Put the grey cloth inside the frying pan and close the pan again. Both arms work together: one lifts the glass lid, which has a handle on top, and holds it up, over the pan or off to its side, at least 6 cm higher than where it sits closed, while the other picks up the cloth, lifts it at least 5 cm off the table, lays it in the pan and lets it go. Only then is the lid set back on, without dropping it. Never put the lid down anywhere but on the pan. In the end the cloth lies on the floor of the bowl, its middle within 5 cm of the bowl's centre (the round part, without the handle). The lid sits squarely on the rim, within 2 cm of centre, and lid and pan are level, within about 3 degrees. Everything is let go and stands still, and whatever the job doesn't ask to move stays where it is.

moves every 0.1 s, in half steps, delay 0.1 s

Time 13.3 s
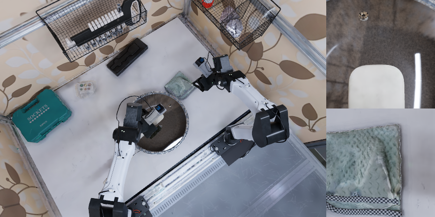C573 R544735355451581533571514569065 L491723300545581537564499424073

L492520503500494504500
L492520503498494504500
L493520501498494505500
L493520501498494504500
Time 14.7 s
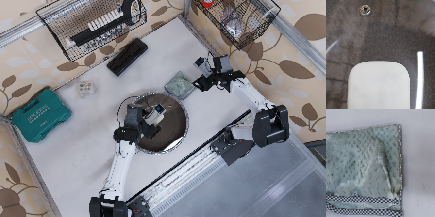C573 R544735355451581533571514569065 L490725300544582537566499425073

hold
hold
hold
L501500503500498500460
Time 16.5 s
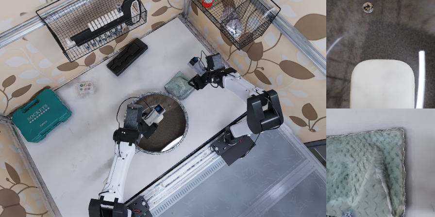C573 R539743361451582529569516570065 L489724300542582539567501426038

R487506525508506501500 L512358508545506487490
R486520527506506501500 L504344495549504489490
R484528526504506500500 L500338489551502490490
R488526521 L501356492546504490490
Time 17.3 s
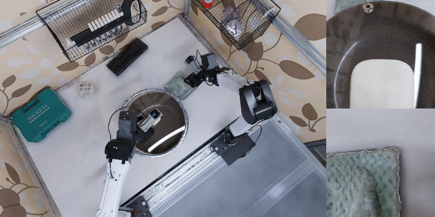C573 R535750367450581532570515570065 L485709294540577550570509429038

R499536502 L416384522542478495490
R501534498 L416392526542480495490
R502530495 L443400525539486496490
R505524494 L442400522540486498490
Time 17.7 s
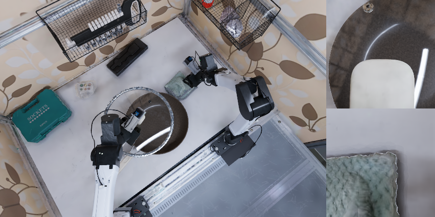C573 R534753368450580533569515571065 L470706295531576557580511441038

R503518493 L439398519540486498490
R504516491 L426396519540482498490
R505516489497504497500 L439394519542486499490
R505518489497504497500 L438392516543486502490
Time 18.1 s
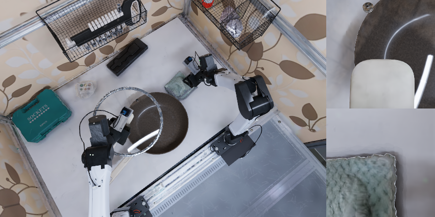C573 R534754369450580533569514571065 L458707295524577559586511451038

R506518487497506497500 L437392513543486502490
R506518487497504497500 L424390512542484504490
R508518488497504497500 L438392512542488504490
R507516490497504497500 L437392509543488506490
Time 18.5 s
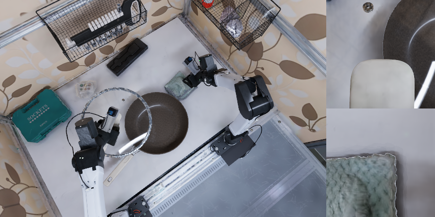C573 R534754368450580533569514571065 L446707294516577562592512462038

R507516490497504497500 L437390509542488508490
R507516490497504497500 L430390506542486508490
R507516490497504497500 L439390508542488508490
R507516490497504497500 L446388509543490511490
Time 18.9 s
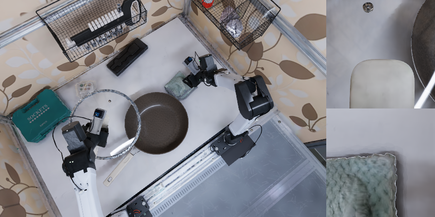C573 R534754368450580533570514570065 L435706292508577563596512473038

R504514491 L459388512543494512490
R502510495 L461388513543496512490
R501504498 L463388514543496512490
L467388516542498514490
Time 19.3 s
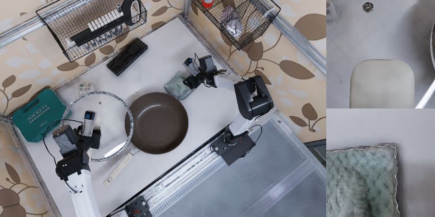C573 R534755367451581533571514570065 L428706290504577564597512480038

L474388519542500514490
R501504498 L479388523542502514490
R501504498 L479388523542502514490
R501504498 L477386522542500514490
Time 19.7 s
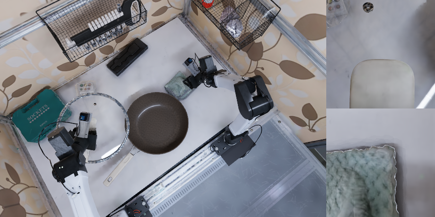C573 R535755367451581534571514569065 L424706289501577564598512484038

L474386523541500516490
L480386526541502516490
L485386528541504516490
L490386528541506516490
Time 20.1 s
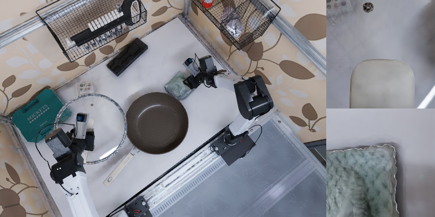C573 R535756367452581533571514569065 L422706288499577564598512487038

L490386528541506516490
L490386528541506516490
L489386530541506516490
L491386529541506516490
L491386529541506516490
L491386529541506516490
L491386529541506516490
L491386529541506516490
L491388529541506516490
L494400528537506515490
L497426527530506511490
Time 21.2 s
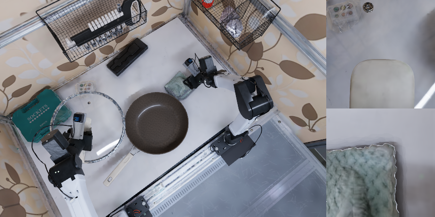C573 R535756367452581533571514569065 L421700288498572569598515488038

L496456524520504509490
L493472521516504507490
L493474521515502507490
L493474521515502507490
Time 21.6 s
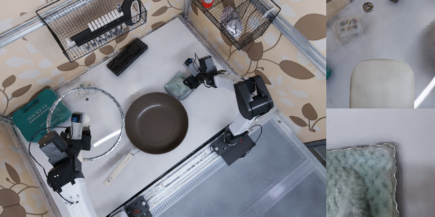C573 R535756367452581533571514569065 L421696289497569572598517488038

L493474521515502507490
L493474521515502507490
L493476521515502507490
L493476521515502507490
L494478519513502506490
L493482515510502507490
L494484513508502506490
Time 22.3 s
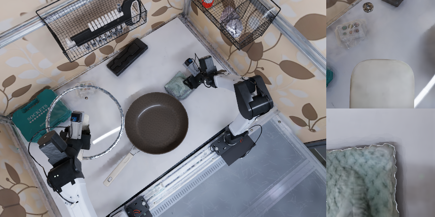C573 R535756367452581533571514569065 L421695290497567574598518488038

L494484513508502506490
L494484513509502504490
L494484513509502504490
L494484513509502504490
L494484513508500506490
L492484512508500506490
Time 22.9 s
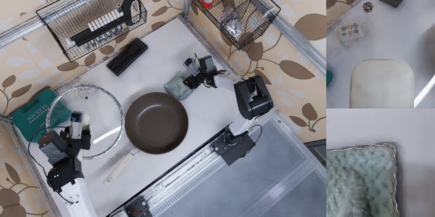C573 R535756367452581533571514569065 L421694290497567574598518487038

L492486512508500506490
L495486511508500506490
L495488511506500505490
L496488509506500505490
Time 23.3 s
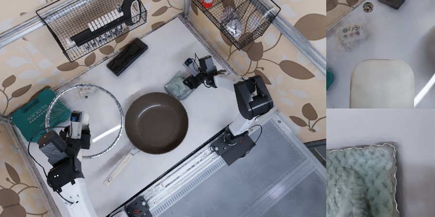C573 R535756367452581533571514569065 L421694290497566575597519487038

L496490509506500505490
L496490509506500505490
L496490509505500504490
L496490509505500504490
L497490507505500504490
L497490507505500504490
R500502500500500500460 L497490507505500504490
R500506500500500500460 L497490507505500504490
R500510500500500500460 L497490507505500504490
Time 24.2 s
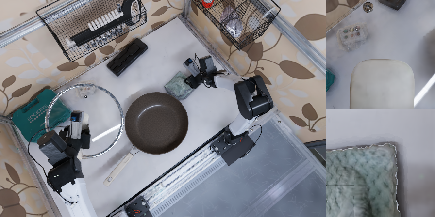C573 R535756367451581534571514569038 L421694290497566575597519488038

R501514498498500499472 L497490507505500504490
R503520493496500498483 L495492506505500504490
R504520491495500498492 L496494505
R505518489495500498492 L497496503
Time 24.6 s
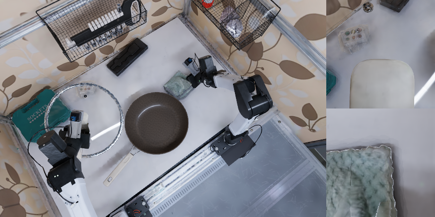C573 R534756369451580535571513569009 L421693291496565576597520488038

R505518489495500498492
R501490483495500498492
R497462477493500497492
R491416467493500497492
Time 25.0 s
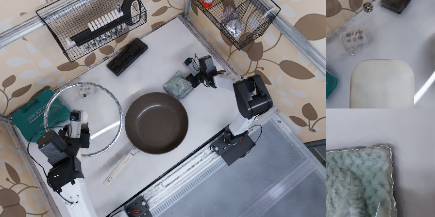C573 R534756368451580535571513569009 L420693291496564577597520488038

R485376465
R482342477
R484334477
R490344469
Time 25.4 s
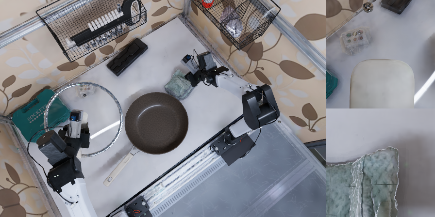C573 R530739364450580534570513570009 L420692291496564577597520488038

R492354459493504497492
R494356456493504497492
R494354454495504498492
R489358442494504499492
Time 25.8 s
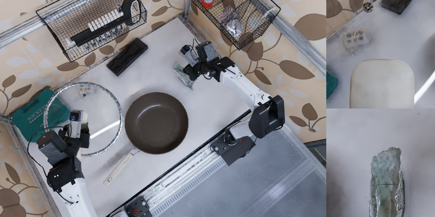C573 R526716361450580534570513571009 L420692291496564577597521488038

R483364431494504499492
R477394420493504501492
R476422417493506501492
R477442420493508501492
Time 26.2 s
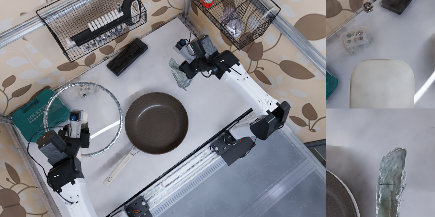C573 R519698352449580531568515572009 L420692291496564577597521488038

R489456447495510502492
R484458451498510505492
R478462446501510507492
R465460432500508509492
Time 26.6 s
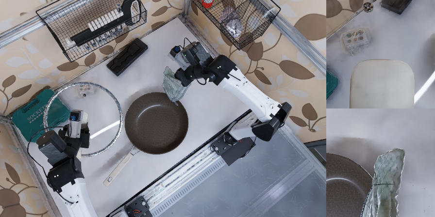C573 R514696342450582527569518570009 L420692291496564577597521488038

R475458449502508510492
R478462455501510512492
R475464454503512512492
R463464440503510512492
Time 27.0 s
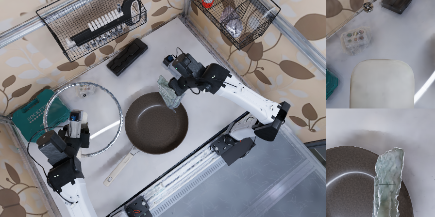C573 R507696331450583525568520570009 L420692291496564577597521488038

R472464455505508513492
R472474464505510513492
R468482464505512513492
R458492451506510511492
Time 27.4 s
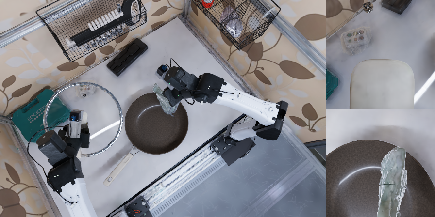C573 R501695321449582524568522570009 L420692291496564577597521488038

R468494464504508511492
R467504470505512509492
R463514470504512506492
R454524455505510504492
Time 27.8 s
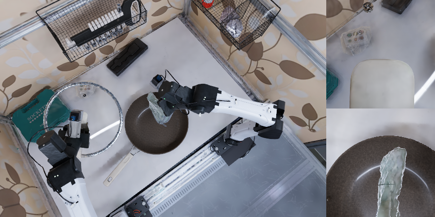C573 R496697312447581524567523570009 L420692291496564577597521488038

R464516468504508506492
R464514473504510506492
R460512471505512509492
R450520456505510509492
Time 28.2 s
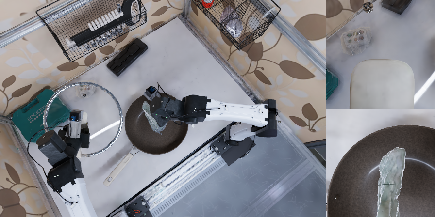C573 R490702303448582524568523570009 L420692291496564577597521488038

R462514468506508507492
R475530482506510507492
R483544494506510505492
R488542497506508505492
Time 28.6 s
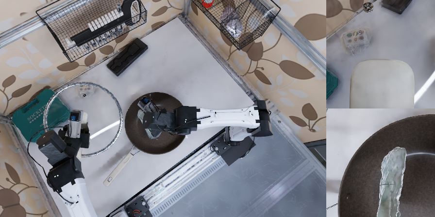C573 R485709296448582525568522570009 L420692291496564577597521488038

R501542513506506505492
R515538535506506505492
R526540549507506503492
R530532555505504504492
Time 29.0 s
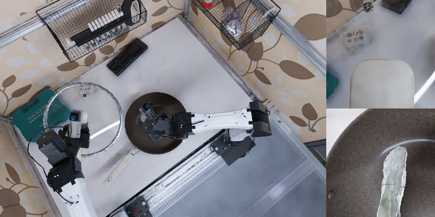C573 R487722295452584526570518569009 L420693291496564577597521488038

R526526553505500504492
R523526546501496503492
R524534539500494500492
R524540539498492499492
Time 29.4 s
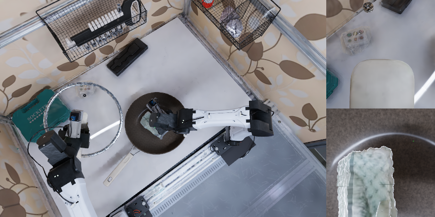C573 R493732303457586528573515567009 L420693291496564577597521488038

R525540537499492497492
R521538536499492497492
R517534532499492497492
R514534528499492497492
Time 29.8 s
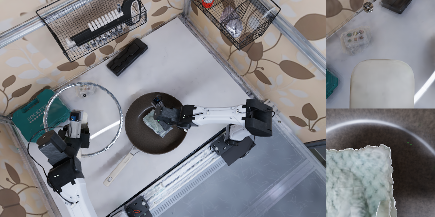C573 R499741308462589525573512567009 L420693291496564577597521488038

R511532525499492497492
R508526521499492497492
R505520518501494498492
R504514515
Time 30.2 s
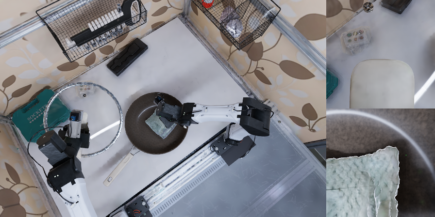C573 R502747311464590523572511568009 L420693291496564577597521488038

R505512513501496498492
R506512516
R506512516
R507512514501496498492
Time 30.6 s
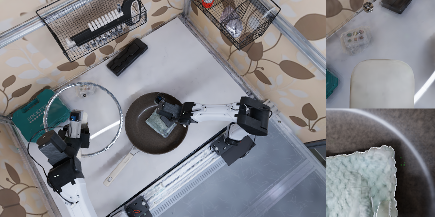C573 R503750313465591522572511569009 L420693291496564577597521488038

R505510513
R501506512
R502502510
R501498507
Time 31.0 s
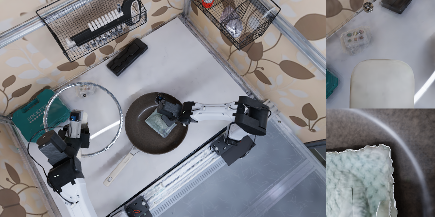C573 R504752314466591522572510569008 L420693291496564577597521488038

R501498507
R501498507
R501498507
R501498507
R501498507
R502498505
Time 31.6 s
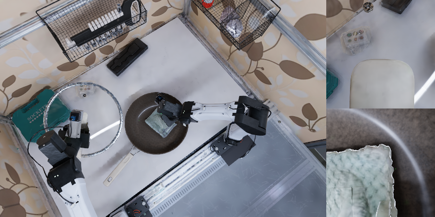C573 R504752314465591522571510569008 L420693291496564577597521488038

R503498503
hold
hold
hold
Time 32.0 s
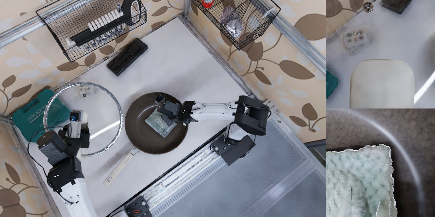C573 R504752314465591522571510570008 L420693291496564577597521488038

hold
R499496502500500500535
R499496502500500500535
R500496500500500500526
hold
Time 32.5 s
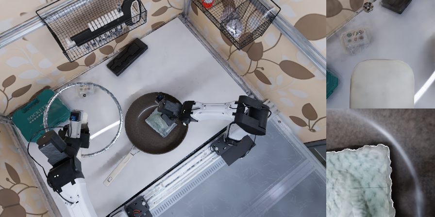C573 R504752315466591522571510570041 L420693291496564577597521488038

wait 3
R498492499
R498488499
R496462498
R492434499
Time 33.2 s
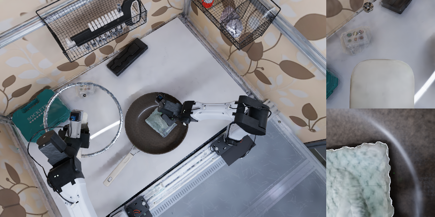C573 R505752314467592522571509570042 L420693291496564577597521488038

R487404499
R487388499
R495390496
R505428494
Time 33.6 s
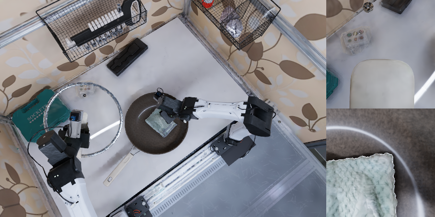C573 R502739315464591522571510570042 L420693291496564577597521488038

R520436500 L519502506500506500490
R532434508497502497500 L539506511498512499490
R533414515 L551508514498516499490
R541418531501500507500 L572510519497522497490
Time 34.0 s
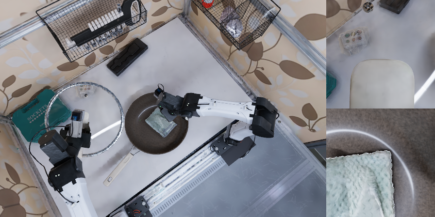C573 R504730316466592522571510570042 L423693292497564576597521486038

R555438540500498509500 L581512519497524497490
R567462545499498506500 L590512520497526497490
R549480527 L564512513497520497490
R548494524497492501500 L564510513496518498490
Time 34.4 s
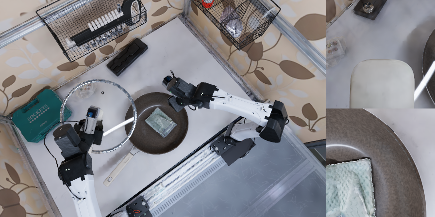C573 R512720324462589524573513567042 L436695296508565575594520473038

R553500528498492504500 L569512513495520498490
R565498540499494506500 L581518514495524498490
R548494530501494507500 L565518512495520498490
R539490526501490507500 L566522510493520497490
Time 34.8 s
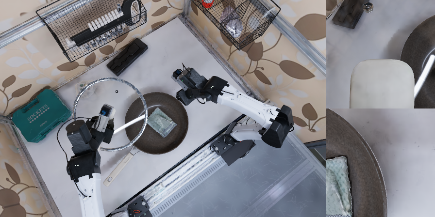C573 R522720331462589524574514565042 L447695298516566574590520462038

R542494530499488506500 L568528509491520496490
R556494541499490508500 L579534509488524497490
R542494528499492506500 L564534509488518497490
R539494522500488509500 L569540507486520496490
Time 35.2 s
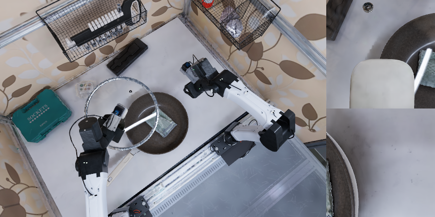C573 R531720339460588524575516564042 L458695298524566571586520452038

R539494522500488509500 L568544504485520495490
R554492535500490511500 L580548503484522497490
R540492524501490507500 L563544502484518497490
R522494514501488507500 L568546500484520497490
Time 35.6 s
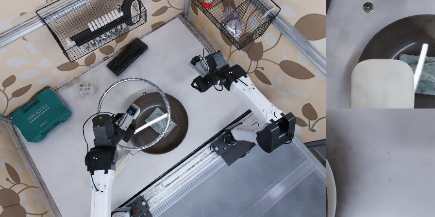C573 R540719346458587525575518564042 L469698298532567566580518442038

R510494511499486506500 L569548498482520496490
R514494517499490508500 L576552497481522498490
R511492516499494506500 L560546498483516499490
R499486508501494507500 L553554500481514498490
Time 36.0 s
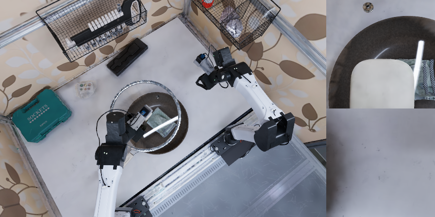C573 R545720348456587523573519566042 L480702298539570559573516433038

R490484502502492505500 L538556504481510498490
R488484501502494505500 L531560505478508499490
R488484501500496504500 L531560505478508499490
R490486502500496504500 L528550501481506498490
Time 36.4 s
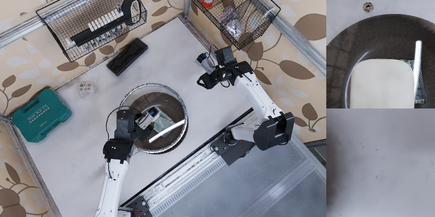C573 R545720348455586523571520567042 L486707298542573553569512429038

R489486504 L522542501483506499490
R489488504 L514536502486504498490
R490488502 L509538504486502498490
R490488502 L507538503483502499490
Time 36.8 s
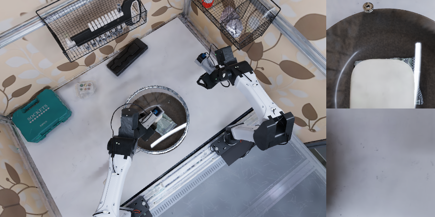C573 R545720348455586522571520567042 L489711298543575550567510427038

R490488502 L508538501483502499490
R490486502 L509540500483502499490
R490486502 L509534500484502497490
R490488502 L510526498486502498490
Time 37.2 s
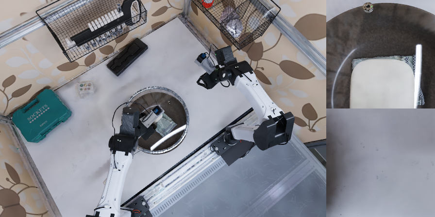C573 R545720348455586522571520568042 L489715299543577547567508426038

R490488502 L510522498487502499490
R489488504 L508520497488502497490
R489488504 L508518497488502497490
R490488502 L508518497488502497490
R490486502 L508518497488502497490
R489486504 L506518496487502499490
R490488502 L508518497487502499490
R489488504 L506518496487502499490
R490488502 L506518496488502497490
R490488502 L506518496488502497490
R490488502 L506518496488502497490
R490488502 L509518495488502497490
R490488502 L508532497483502499490
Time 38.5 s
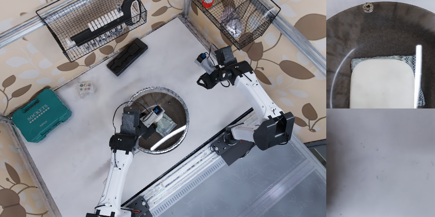C573 R545720348455586522571520568042 L489716300543577547567508426038

R490490502 L507542499481502498490
R493494501 L507548499480502500490
R497498501 L506546496480502500490
L507532494483502499490
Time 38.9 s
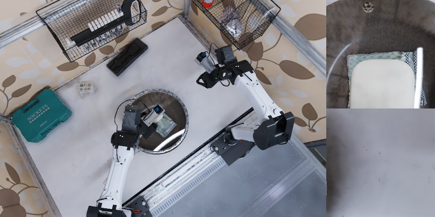C573 R544719349453586522570521568042 L489721300542580543567504426038

L505528494486502498490
L506526492486502498490
L506526492486502498490
L506526492486502498490
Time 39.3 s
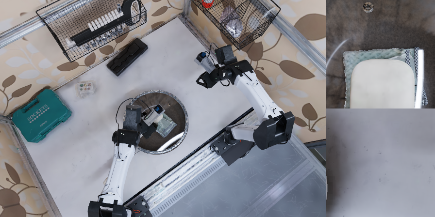C573 R544719349453585522570521568042 L489724301542581540567502426038

L505528489485500500490
L503528488483500499490
L504530486483500499490
L502530486482500501490
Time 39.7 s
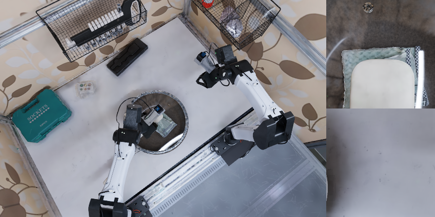C573 R544718349453585522570521568042 L489725301542582539567502426038

L503530484482500501490
L503530484482502501490
L503530484482502501490
L503528484482502501490
